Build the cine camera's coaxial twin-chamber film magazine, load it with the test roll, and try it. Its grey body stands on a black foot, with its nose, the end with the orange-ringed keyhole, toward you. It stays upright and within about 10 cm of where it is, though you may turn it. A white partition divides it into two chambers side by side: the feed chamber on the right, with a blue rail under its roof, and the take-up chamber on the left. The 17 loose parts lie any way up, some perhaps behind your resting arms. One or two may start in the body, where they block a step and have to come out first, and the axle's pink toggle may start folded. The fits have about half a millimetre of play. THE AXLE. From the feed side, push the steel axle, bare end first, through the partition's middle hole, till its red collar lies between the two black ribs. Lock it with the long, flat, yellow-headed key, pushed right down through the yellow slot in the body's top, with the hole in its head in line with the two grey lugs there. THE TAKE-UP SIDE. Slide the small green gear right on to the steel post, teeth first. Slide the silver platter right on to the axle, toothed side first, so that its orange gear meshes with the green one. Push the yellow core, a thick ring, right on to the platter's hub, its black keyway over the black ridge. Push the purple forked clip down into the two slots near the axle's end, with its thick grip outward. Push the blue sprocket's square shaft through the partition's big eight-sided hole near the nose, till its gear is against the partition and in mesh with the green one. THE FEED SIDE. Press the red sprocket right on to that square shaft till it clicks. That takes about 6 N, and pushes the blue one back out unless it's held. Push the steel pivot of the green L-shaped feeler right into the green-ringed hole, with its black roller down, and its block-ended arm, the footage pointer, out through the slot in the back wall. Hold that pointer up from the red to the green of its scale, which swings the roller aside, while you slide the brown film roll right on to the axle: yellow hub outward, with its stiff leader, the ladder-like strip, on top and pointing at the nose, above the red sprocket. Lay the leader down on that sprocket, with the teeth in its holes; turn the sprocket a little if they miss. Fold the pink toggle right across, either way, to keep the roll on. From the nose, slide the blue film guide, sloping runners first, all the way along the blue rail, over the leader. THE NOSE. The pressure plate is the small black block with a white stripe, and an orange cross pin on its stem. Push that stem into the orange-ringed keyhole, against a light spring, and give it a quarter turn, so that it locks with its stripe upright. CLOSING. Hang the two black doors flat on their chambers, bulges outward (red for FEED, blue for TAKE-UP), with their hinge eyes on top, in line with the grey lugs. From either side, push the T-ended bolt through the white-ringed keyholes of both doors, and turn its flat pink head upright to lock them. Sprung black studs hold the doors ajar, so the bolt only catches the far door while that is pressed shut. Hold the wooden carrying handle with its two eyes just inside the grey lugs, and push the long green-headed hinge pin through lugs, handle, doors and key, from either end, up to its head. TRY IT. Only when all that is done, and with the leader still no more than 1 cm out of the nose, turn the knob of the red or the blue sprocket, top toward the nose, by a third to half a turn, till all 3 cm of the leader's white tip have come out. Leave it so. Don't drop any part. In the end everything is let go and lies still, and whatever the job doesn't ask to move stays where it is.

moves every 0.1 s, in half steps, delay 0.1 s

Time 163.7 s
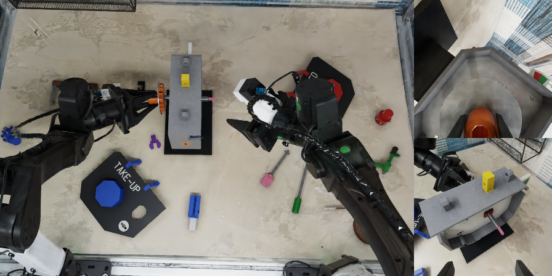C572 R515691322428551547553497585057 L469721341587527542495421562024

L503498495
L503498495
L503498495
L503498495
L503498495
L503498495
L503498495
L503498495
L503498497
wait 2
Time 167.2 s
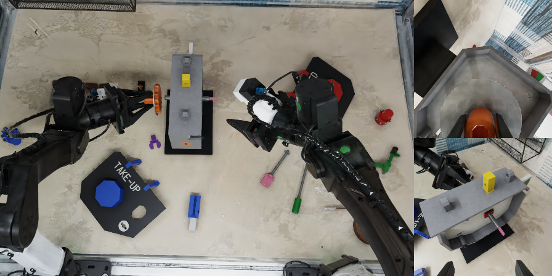C572 R515691322428551547553497585057 L466721341588526540495421561024

hold
hold
hold
L506498500
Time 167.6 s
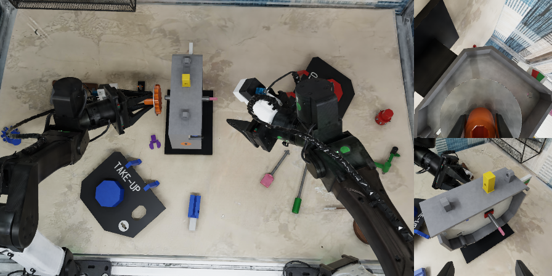C572 R515691322428551547553497585057 L466721340588526540495421562024

L512498501502504501490
L518500503
L517500505502504501490
L515500504
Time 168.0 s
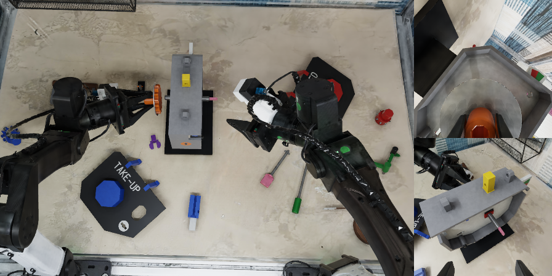C572 R515691322428551547553497585057 L467721340588525540495421561024

L511500505
L509500506
L509500506
L509500506
L506500508
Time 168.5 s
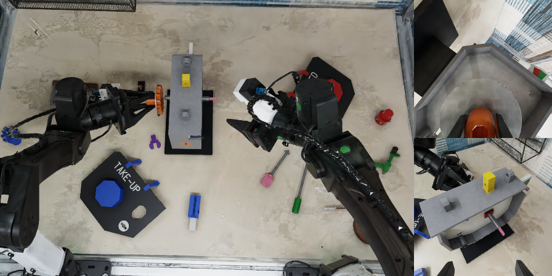C572 R515691322428551547553497585057 L468721340589525539496421561024

L504500507
L501502504
hold
hold
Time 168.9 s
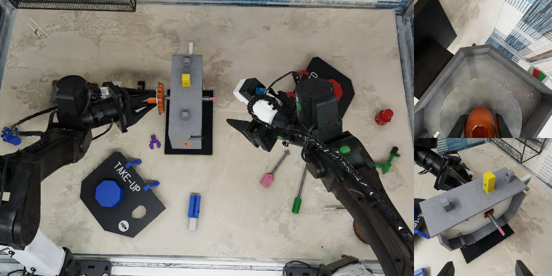C572 R515691322428551547553497585057 L468721341589525539496421561024

hold
hold
L498500501
L495502503
L495500503
L496502501
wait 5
L499500498499502498490
L499500496497504497490
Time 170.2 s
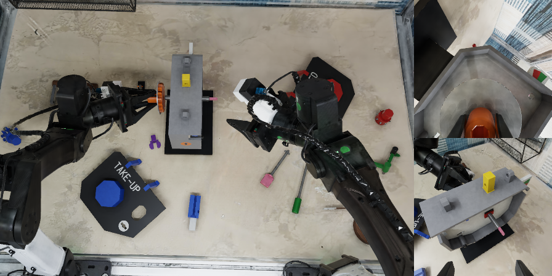C572 R515691322428551547553497585057 L468721341589525539496420560024

L499500496
hold
hold
hold
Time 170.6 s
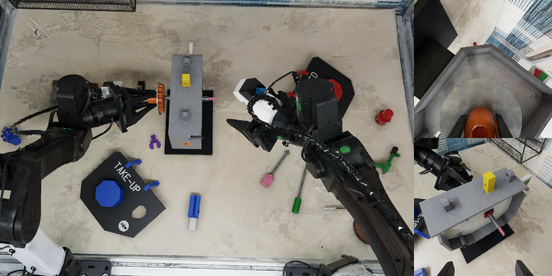C572 R515691322428551547553497585057 L468721341589525537496421561024

L507500498
L513500497
L515500498
L517500498
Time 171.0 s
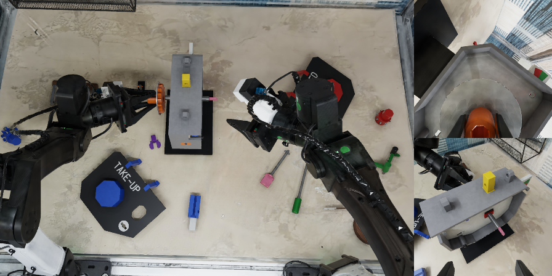C572 R515691322428551547553497585057 L469721341590525537496421561024

L519500499
L516500500
L514500502
L514500502
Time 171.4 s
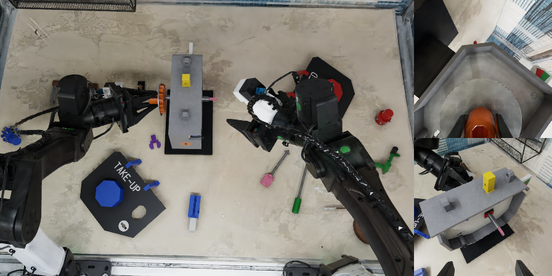C572 R515691322428551547553497585057 L469721341590525537496422562024

L513500499
L513500499
L513500499
L513500499
